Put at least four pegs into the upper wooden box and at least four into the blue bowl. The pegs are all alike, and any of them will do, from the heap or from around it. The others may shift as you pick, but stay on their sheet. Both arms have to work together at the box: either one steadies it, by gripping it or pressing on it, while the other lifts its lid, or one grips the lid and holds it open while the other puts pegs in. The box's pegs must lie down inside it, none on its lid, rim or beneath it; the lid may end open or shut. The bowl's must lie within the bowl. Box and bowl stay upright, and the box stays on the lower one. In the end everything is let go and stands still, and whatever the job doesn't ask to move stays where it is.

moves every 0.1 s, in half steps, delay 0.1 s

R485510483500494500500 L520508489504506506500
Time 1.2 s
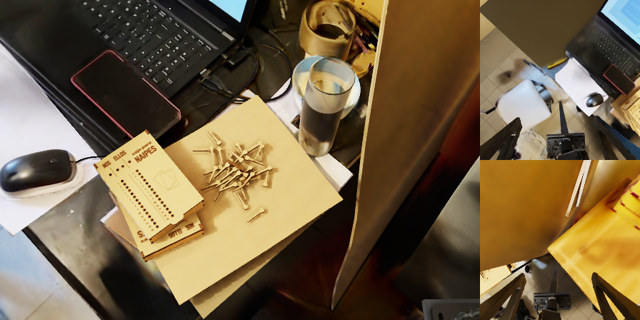C564 R598612349499588548600501501093 L378613348501588547600499499093

R470520463500486500500 L541516480509512512500
R455526444502480500500 L561522469515516515490
R443520435506474500500 L564514465523516519490
R437518435508472500500 L561510469525512521494
R454512458506480502500 L533502486521504515500
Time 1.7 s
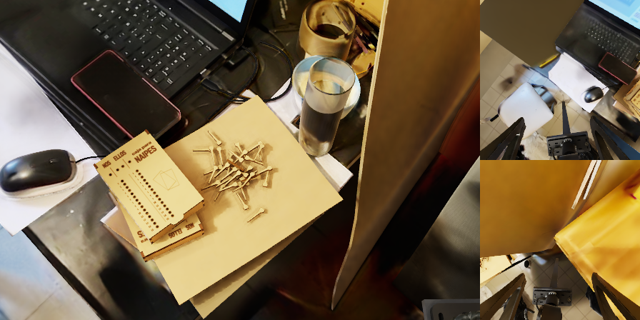C564 R592617341496589546600501509093 L389619342502586550599507485084

R454514462504480502500 L530504493521500513493
R450520460504478502500 L534512490521500515492
R435530447502474502500 L555520477521508519495
R454516458504482502500 L533506484519502513500
R464510468504484502485 L527502487523498513493
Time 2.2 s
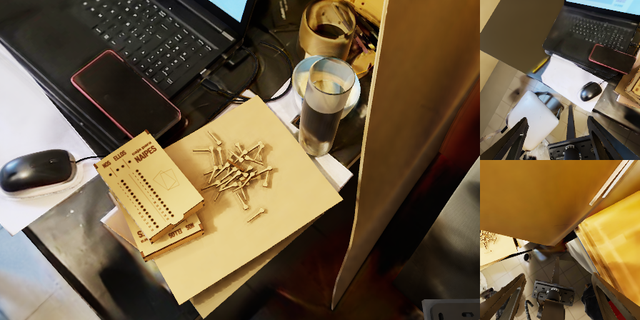C564 R582622332488589545597501524093 L401623336501582557594518473077

R467512474502480502484 L531508486525496515493
R460520468502474500491 L553516475525506517500
R454518464502470500484 L553516475527504517493
R454516464504468500484 L547514480529500517493
R454514466504468502491 L547514480529500517500
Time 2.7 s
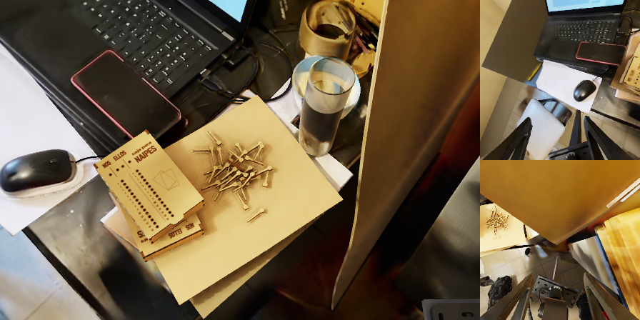C564 R573627324480588542591501541067 L415628329501575566586533461066

R454518468502468502484 L549516480529500517493
R453516470502468502484 L547516480529500517493
R453518472502468500492 L547518478529502519500
R453518476504470502484 L547518478529504519493
R453520478504472502484 L549514478529506519493
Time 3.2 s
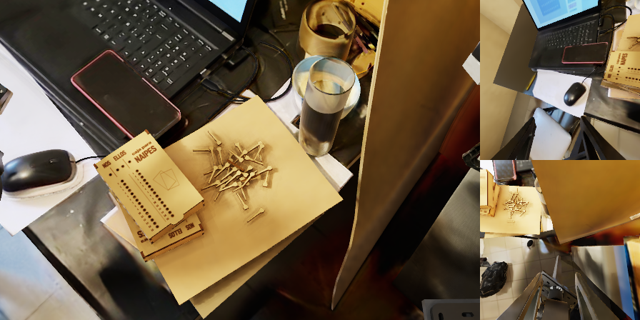C564 R564630318471588537580501560047 L428634322501567574577547456058

R453518482504472502491 L549514478529508519500
R447522484504474504492 L553514477529510519492
R441528489504476504493 L557512477529512517493
R437532489504476506500 L559510477529514517500
R432534499506480508500 L565508477529514515493
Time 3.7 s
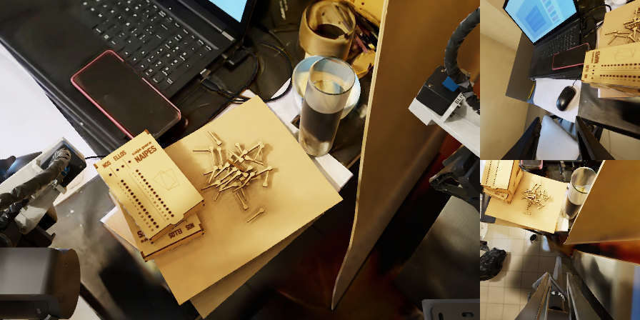C564 R554637313464589529564501576025 L442640315502558581564562454045

R426538508508482510500 L569502475529516513493
R420542512506482510500 L573500475529518511500
R441526515506490508500 L549492486522512505500
R439522517508490510500 L551494484522514507493
R433526517509486512500 L561496479525516511493
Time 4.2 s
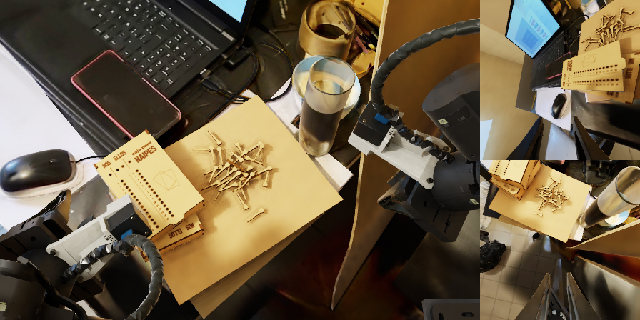C564 R542647312459588523552502586025 L455647308506549587550574455038

R425536514509482512500 L575504472527520517500
R437530513506486510500 L573508471527520519493
R448512510506488510500 L561502479525518517493
R460498510506490510500 L551494484523516515500
R470498505506492508500 L541492486521516513500
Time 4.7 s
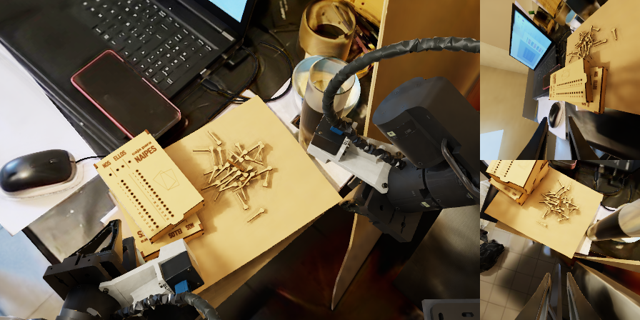C564 R533654314456587522546501589025 L467651303512542590539581457027

R476502499504492506500 L535492488519514511500
R482502497502492506500 L528490493517512511500
R488502497502494504500 L526490495516508509500
R490500496 L522488495514508509500
R492498496 L522490493514508509500
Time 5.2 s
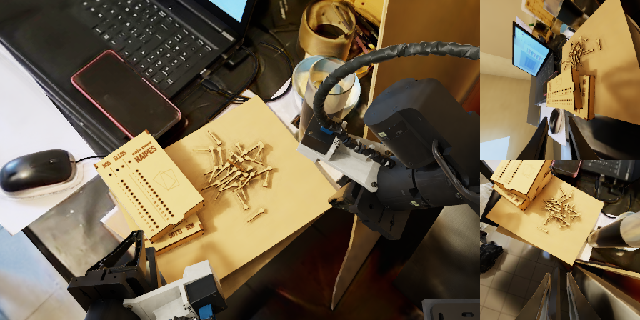C564 R529655315453585523544500590025 L473653300516537591532585459027

R494498496 L520490493514508509500
R494500494 L520492493514508507500
R494500494 L516490495514506507500
R496500494 L510488500512506505500
L508486500512504505500
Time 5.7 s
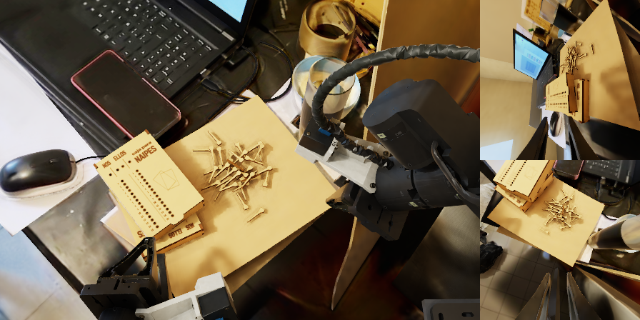C564 R529655315452585523543500590025 L476654299518536592529587460027

L506486502510504506500
L504486502510502506500
L504486502510502506500
L502488502510502504500
L498492502506502504500
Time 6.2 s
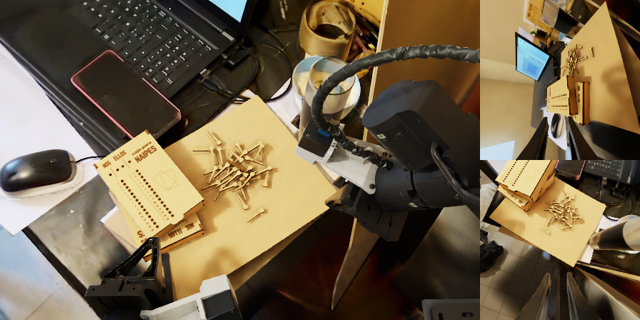C564 R528655315452585522542500591025 L477653299519534592528588462027

L496496500
hold
hold
hold
hold
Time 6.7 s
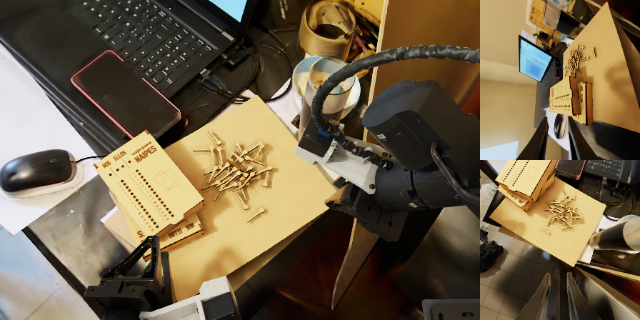C564 R528655315452585522542500591025 L477652299519532593526590464027

hold
L508506510506498506508
L519510517515498511508
L533518528525498519525
L540518534529498523520
L536510536529496521511
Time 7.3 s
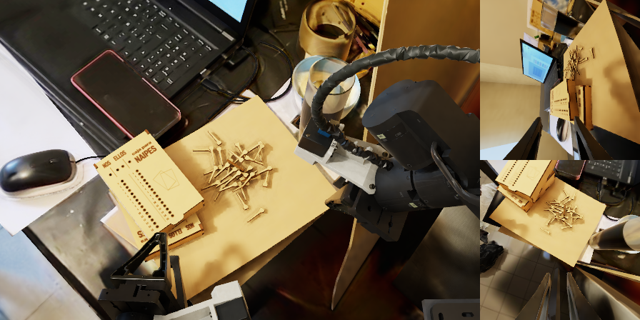C564 R528655315452585522542500591025 L480655300517526595520593471048

L522502535523498515506
L508498534516500509506
L496498532510500506500
L495500528506500502500
L501490518
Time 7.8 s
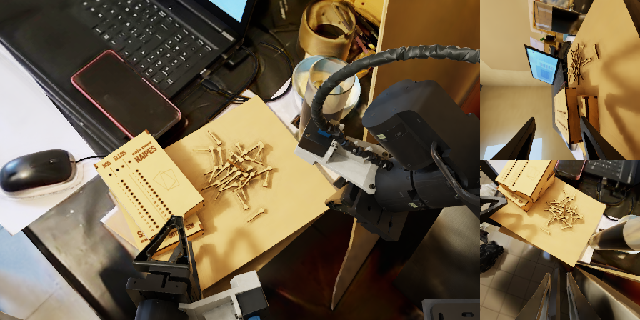C564 R528655315452585522542500591025 L483659306514516598508598483058

L501482516502500490500
L497478516500498490500
L491482520500498492500
L491482522500498492500
L495484516500498490500
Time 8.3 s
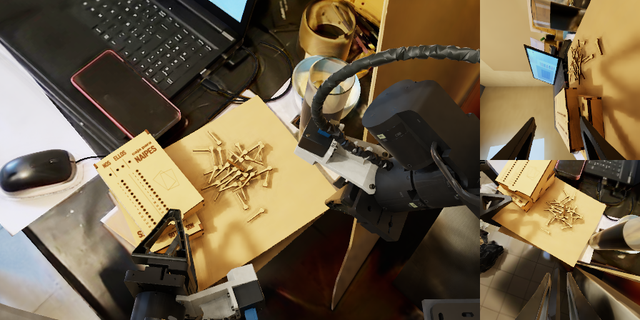C564 R528655315452585522542500591025 L481659309514515598507598484058

L500482510500498490500
L504482506500498490500
L502482506500498490500
L502484506500498490500
L502484506500498490500
L502484506498498490500
L502486506498500492500
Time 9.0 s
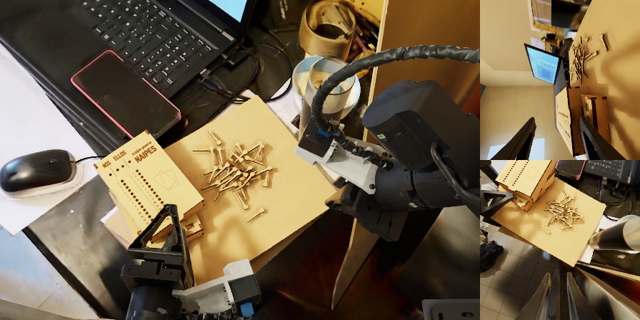C564 R528655315452585522542500591025 L481659310514515598507599484058

L502490502498500494500
hold
L498508500
L498510500
L498510500
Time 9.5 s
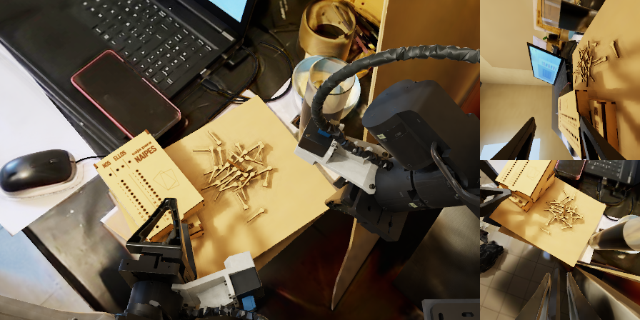C564 R528655315452585522542500591025 L481656310514515598513598484058

L498510500
L498508500
L498508500
L498506500
L498506500
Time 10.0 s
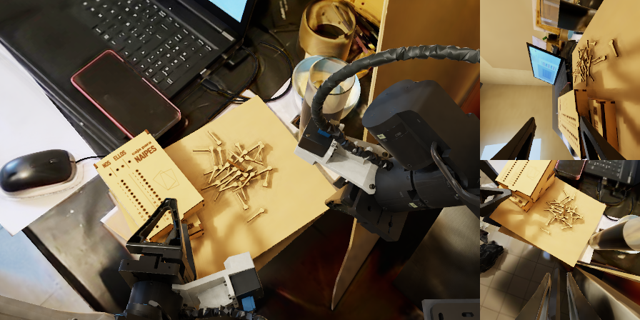C564 R528655315452585522542500591025 L481656310515515598512598484058

L500506500
L500504500
L500504500500500500494
L500504500500500500494
L500504500500500500488
L500504500500500500488
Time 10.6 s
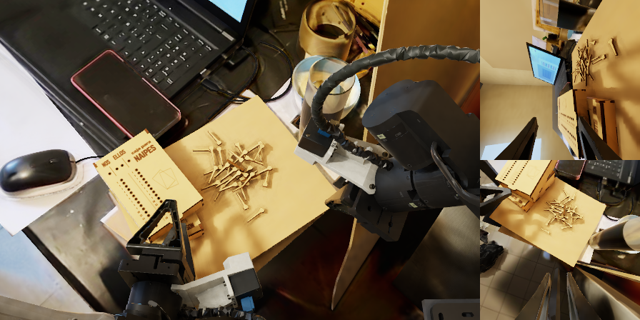C564 R528655315452585522542500591025 L481657310514515598512598484052

L500504500500500500488
L500504500500500502488
L502502500500500502488
L500502500500500502488
L502500500500500500488
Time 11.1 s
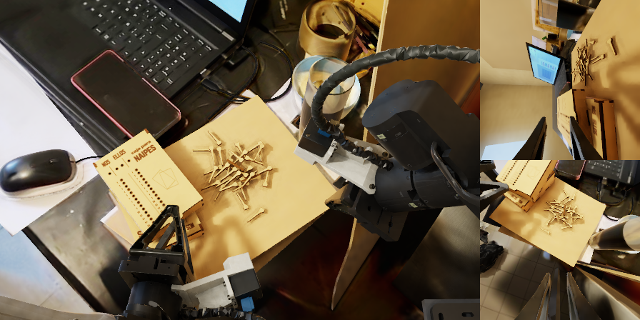C564 R528655315452585522542500591025 L481657310514515598511598484031

L500498500500500500488
L500498500500500500488
L500498500500500500490
L500498500500500500492
L500498500500500500494
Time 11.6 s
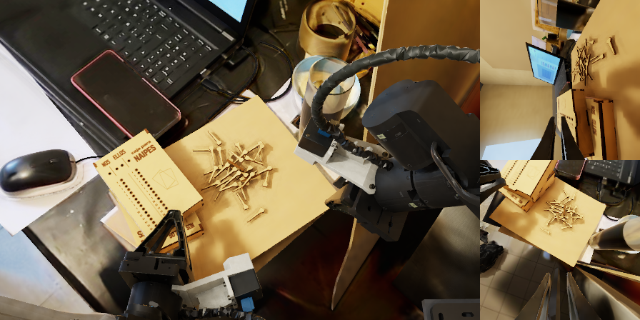C564 R528655315452585522542500591025 L481657310514515598511598484010

L500498500500500500495
hold
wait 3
L500488500494500494504
L498476502485500489500
L494458506473500477500
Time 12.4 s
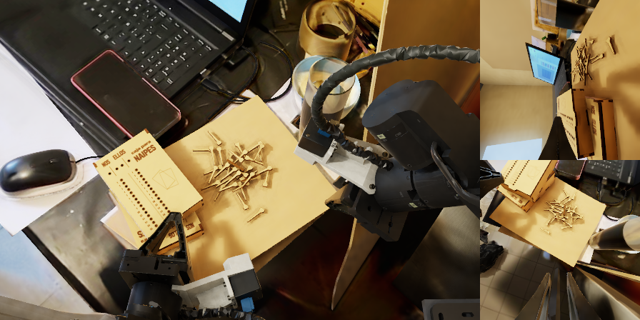C564 R528655315452585522542500591025 L481657310514515598510598483000

L492436510462500466500
L489428515456500460500
L491434514454500460500
L487450517454502462500
L487458517452504464500
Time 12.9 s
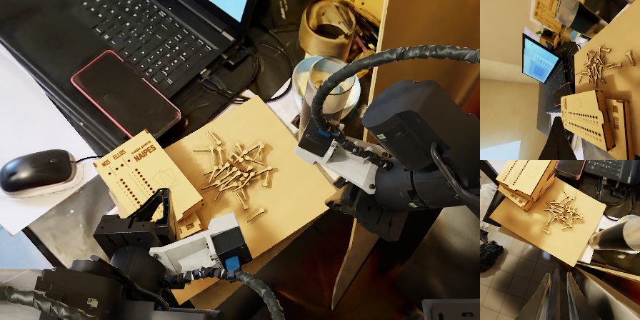C564 R528655315452585522542500591025 L478646314517533593528589463000

R485502517496506494500 L485458519452504462500
R471504531491512488500 L485456519452506460500
R452502550487518483500 L487464517454506462500
R439494565485524481500 L489470515456508464500
R445488563489524484500 L496478508465508470500
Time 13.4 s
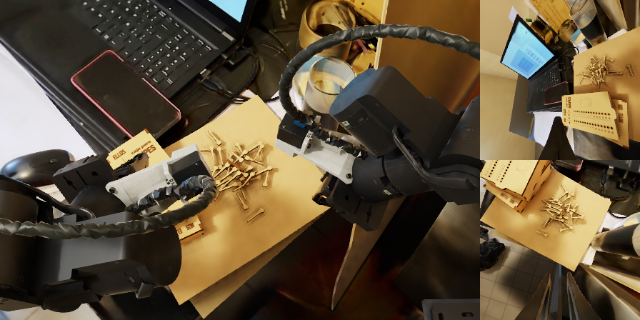C564 R525657317458589518544502590025 L474638320523551583545570445000

R449494564487528483500 L496480510467508470500
R455500562485530479500 L495478512464508468500
R459502560485528479500 L495478512469508469500
R461506562485530475500 L495474512468508465500
R465508564483530473500 L496474510468510465500
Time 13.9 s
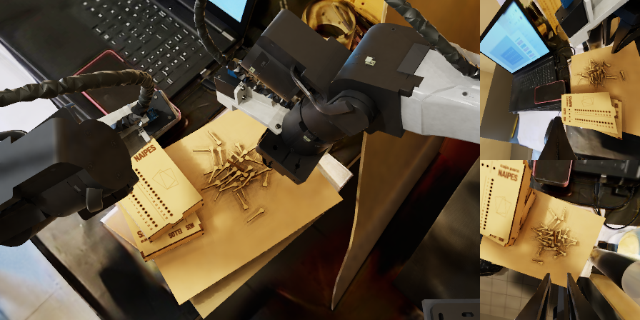C564 R510656330472595514557505582025 L469634325531565570556547432000

R469506560485528473500 L496478510470508467500
R471512557483530471500 L497476514468508463500
R476514553481530469500 L495476516466510460500
R486512543483526473500 L498478510472510465500
R499524526487520477500 L501476512470512461500
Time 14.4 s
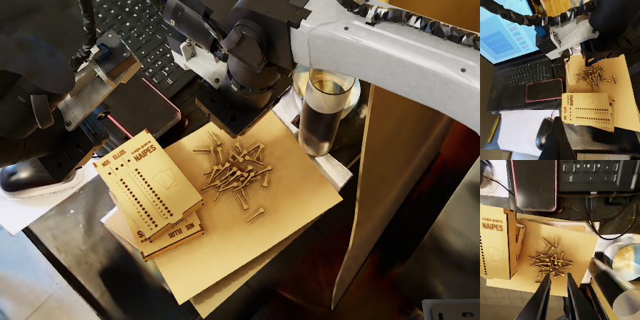C564 R497657342485598509568504573025 L463633332539572557564524427000

R512528509489516480500 L503476512468514459500
R512524505493512484500 L504478510474512463500
R504524506495508488500 L506476508478512465500
R502526504498506492500 L512476499482514465500
R498526506500506494500 L512476501484514467500
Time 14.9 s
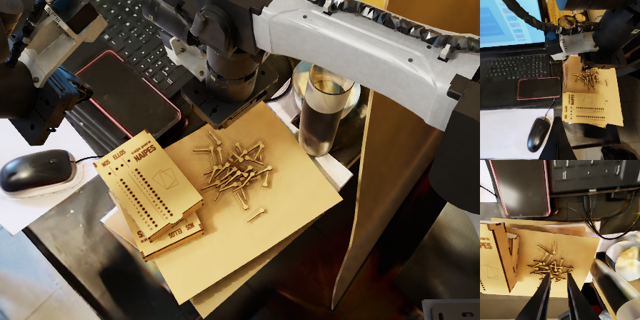C564 R496660343492600505573503568025 L458633337548576545567502426000

R498526506500504494500 L508474506486510469500
R500526504500504492500 L516472501493512472500
R498530502500502492494 L518472499495512474500
R494532502500502494494 L516474501497510476500
R492532500 L512476505497510476500
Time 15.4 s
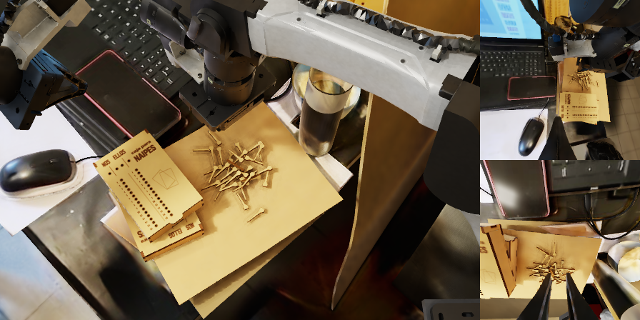C564 R495661343493600504574502567022 L457633339556575535566485426000

R494534502500502494500 L512478507497508476500
R498534500500502492500 L514480505499508480500
R502530502498502492500 L518480499503510484500
R504526502498502492500 L522480499505510486500
R506524504498502492500 L520480499505508488500
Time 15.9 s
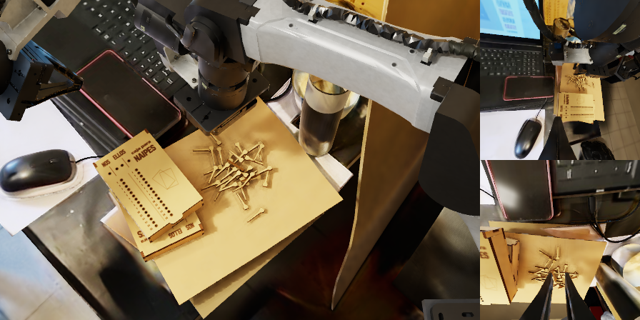C564 R493663343492600505574503567019 L455633340561573531565477427000

R506522504500502494500 L518480501507508488500
R506522504500502494500 L518482501507506488500
R504518504500502494500 L514484501506506490500
R504512502 L510486502506504492500
R502506502 L506486502504502496500
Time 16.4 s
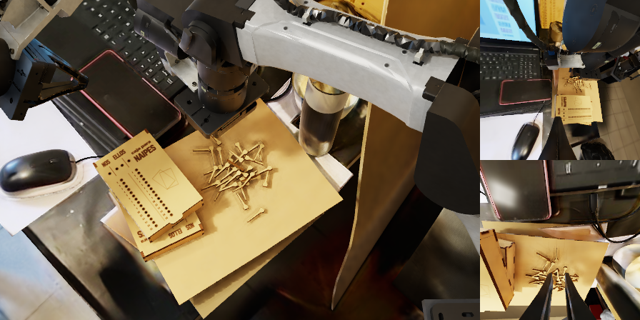C564 R494666343495600504574501567019 L457632340564571530562476425000

R500496502 L502490500
R498494502 L498494500
R498492502 L498494500
R498494502 L498494500
R498494502 L498494500
R498494502 L498496500
R498494502 L500496500
R498494500
R498494500
R498494500 L504502490506500506514
R498494500 L507506482514500509506
R498494500 L512516467525500519500
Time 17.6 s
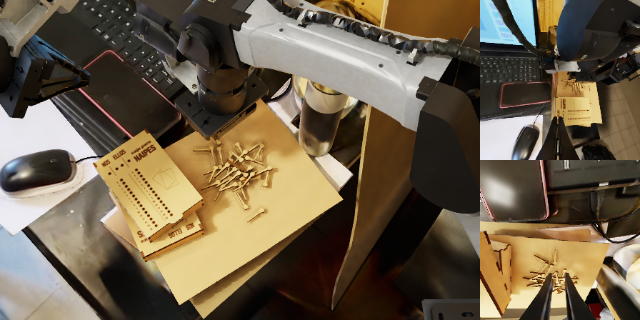C564 R494667344496600504575500567019 L458631340565569531561477424005

R498496500 L516528459533498526500
L514540459538494534505
L512542465542490536505
L509540474546486536506
L505536478548484534500
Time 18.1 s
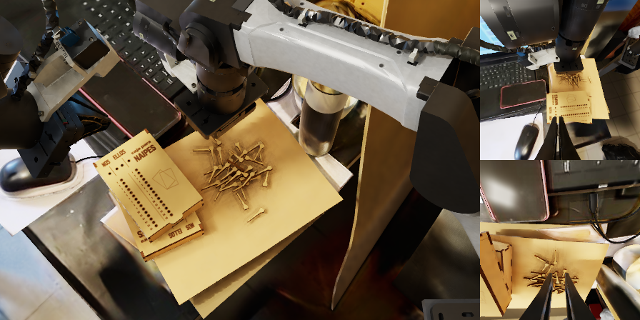C564 R494666344495600505575500567019 L464633328558571539557499418004

L505534480550482534505
L505536482550480534500
L507542480548480534500
L505544478548480534500
L503542478550480534506
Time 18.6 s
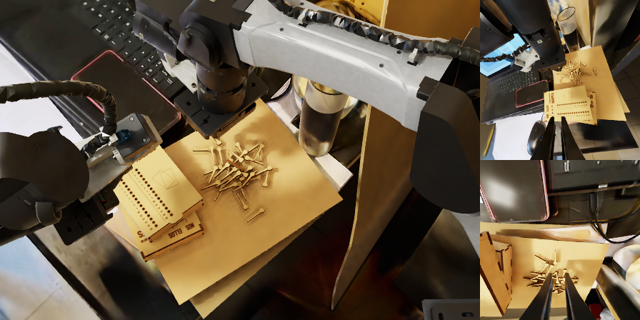C564 R494666344495600505575500567019 L470638316545567560551536422010

L501538476552482534506
L501530474552482534506
L503520474554484531500
L505512474551484528500
L499512478549486526500
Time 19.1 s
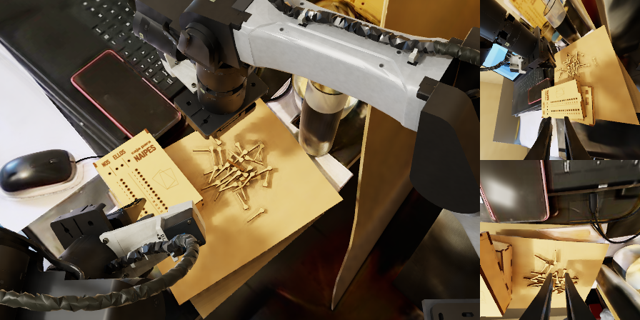C564 R494666344495600505575500567019 L475646306531556577540565436017

L493508486543488522500
L490504490539490520505
L490502494535490516505
L492502494531492517500
L490504496529494515500
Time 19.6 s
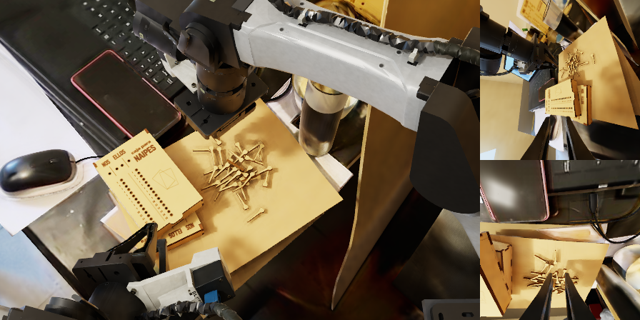C564 R494666344495600505575500567019 L477648301523544587534580450022

L490502496527496515500
L490502498525498513500
L492502496523498513500
L494504496525498513500
L494502498521498513500
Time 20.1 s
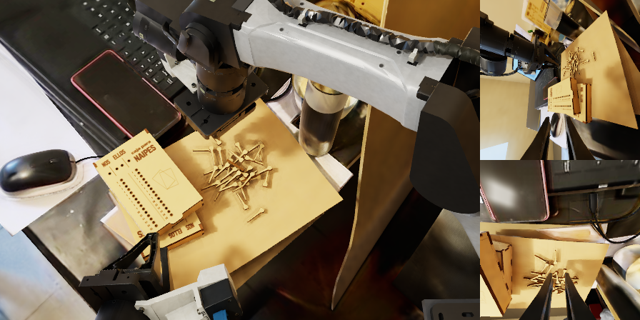C564 R494666344495600505574500567019 L478649299520539590531585457022

L492502502519500511500
L488498505516500509500
L490496506514500507500
L492498506514500507500
L492498504514500507500
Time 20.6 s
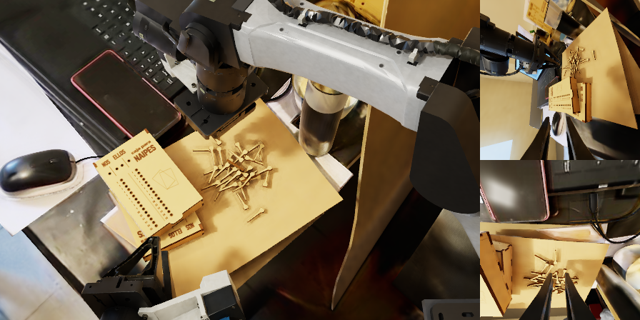C564 R494666344495600505574500567019 L478649298518536591530587460022

L494500504512500507500
L496502502508500506500
hold
hold
hold
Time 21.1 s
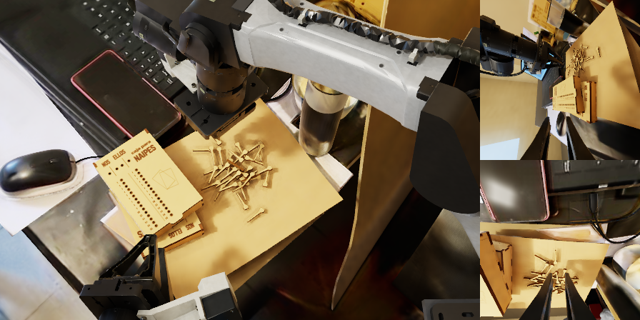C564 R494666344495600505574500567019 L477649299517531593527590465022

hold
hold
hold
L510510508506500506513
L519518517513502511513
L531530531523502519527
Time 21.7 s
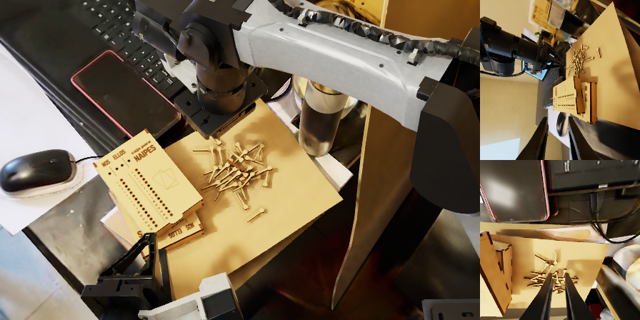C564 R494666344495600505574500567019 L477649299517531594527590465027

L536532538527500523520
L536528542529500521511
L525512529521500513500
L509502526514502507506
L503498526510502504506
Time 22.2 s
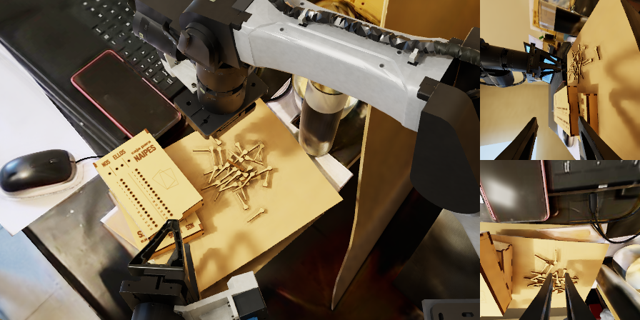C564 R494666344495600505574501567019 L482657304514519597514597479053

L497504530508500506500
L491504530506500504500
L495494522
L493486518
L495480518
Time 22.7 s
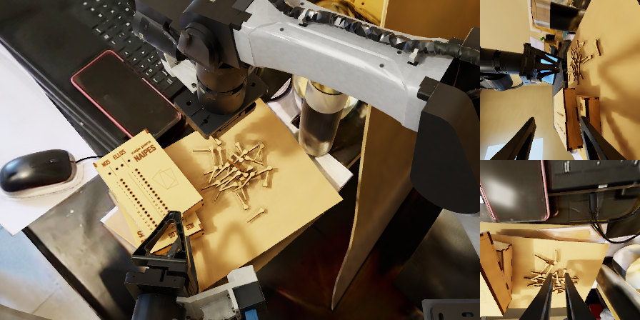C564 R494666344495600505574501567019 L482660308514515598508598483059

L489480521
L489482521
L493482516
L497482512
L496482508
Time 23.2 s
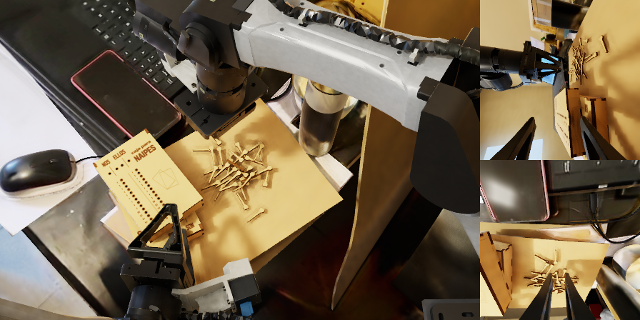C564 R494666344495600505574501567019 L481659310515515598509598484059

L494484508
L492484508
L492484508
L494484508
L498490504
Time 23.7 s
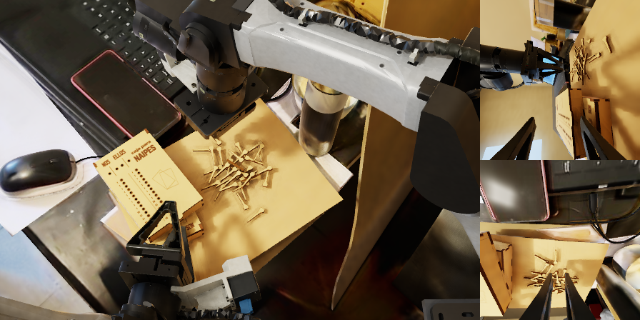C564 R494666344495600505574501567019 L481658311515515598510598483059

hold
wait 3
L498502502
L496502502
L498502502500500502494
L500498502500500500494
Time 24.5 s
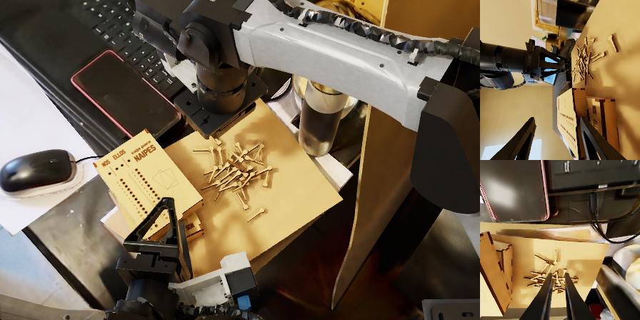C564 R494666344495600505574501567019 L480657311515515598511598484059

L500496502500500498488
L500496502500500498488
L500496502500498498488
L502494502500498498488
L502494500500500498488
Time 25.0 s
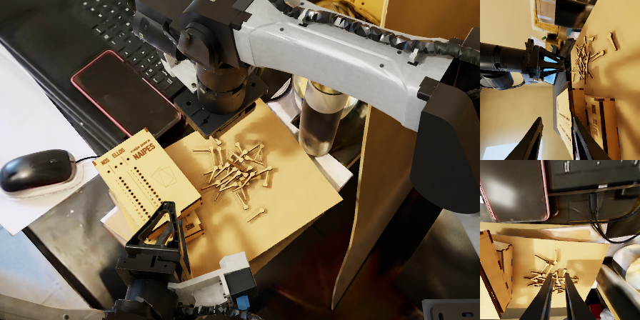C564 R494666344495600505574501567019 L480658311515515598510598484039

L504496500500500498488
L504498500500500498488
L502498500500500498488
L502498500500500498488
L502498500500500498489
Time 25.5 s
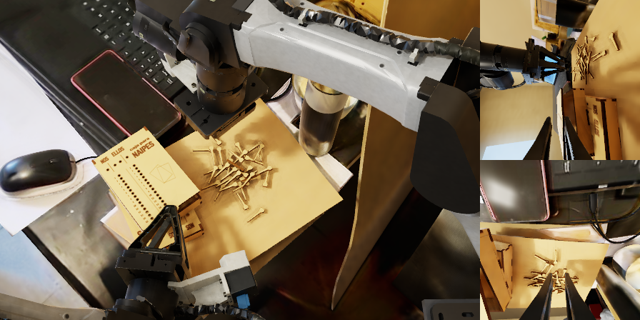C564 R494666344495600505574501567019 L480658311515515598510598484016

L502498500500500498492
L502498500500500500494
L502498500500500500495
hold
hold
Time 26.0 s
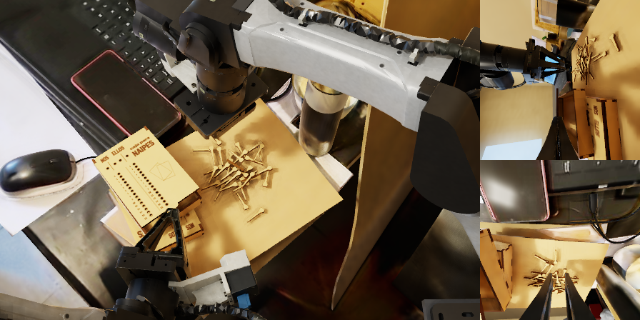C564 R494666344495600505574501567019 L480657311515514598511598484002

hold
L500500500500500500504
L498490500492500494500
L498478502485500489500
L494460506473500479500
L490452510463500474500
L487454515457502472500
